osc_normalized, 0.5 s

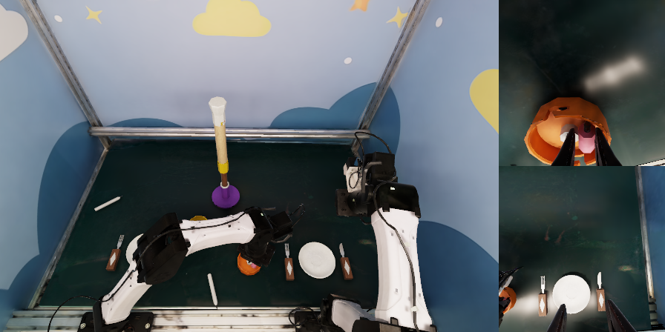R 256 -337 261, 48 0 -88, -1 -100 -1, 38. L 184 -94 31, -1 -1 -100, -47 -88 1, 22. Camera -125 -53 885, 64 -2 -77, -1 -100 2

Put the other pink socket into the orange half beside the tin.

[0.000, 0.000, 0.000, 0.000, 0.000, 0.000, 0.22, 0.005, -0.016, 0.005, -0.014, 0.000, -0.004, 0.76]
